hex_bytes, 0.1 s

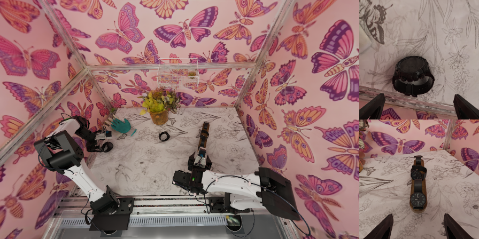R 111 635 263, 28 33 90, 96 -2 -29, 69. L -534 725 380, 18 98 0, 30 -5 -95, 95. Camera 798, -1 77 64, 100 1 0

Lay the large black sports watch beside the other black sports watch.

8008008008008008004328087FD8308017FB7F2000
